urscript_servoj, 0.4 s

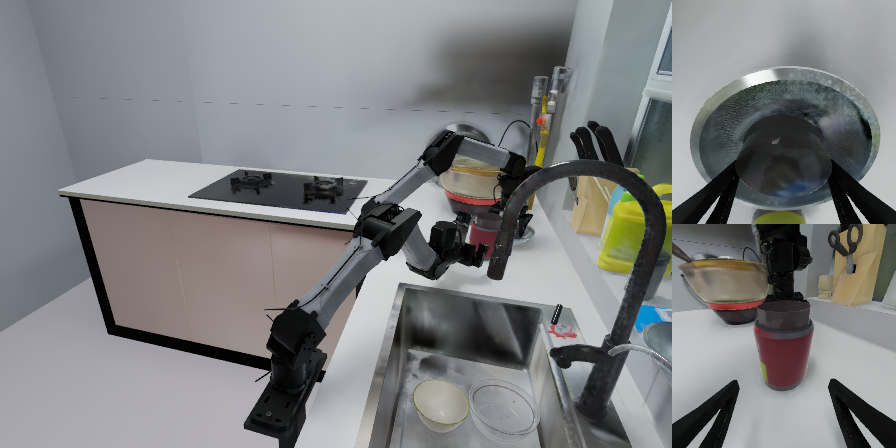R joints 62 152 101 47 0 0, 329 303 74, 47 88 -8, 88 -48 0, 94. L joints 25 139 121 -65 0 -37, 456 520 41, 12 6 -99, 88 -47 7, 87. Camera 258 -831 604, -27 87 -40, 95 30 0
servoj([1.0812, 2.6540, 1.7588, 0.8140, 0.0035, -0.0041]) # right
rq_move(2) # right
servoj([0.4311, 2.4241, 2.1153, -1.1360, 0.0004, -0.6529]) # left
rq_move(21) # left

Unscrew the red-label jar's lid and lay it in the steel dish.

servoj([1.0822, 2.6583, 1.7599, 0.8157, 0.0071, -0.0039]) # right
rq_move(0) # right
servoj([0.4292, 2.4217, 2.1215, -1.1437, 0.0006, -0.6548]) # left
rq_move(0) # left
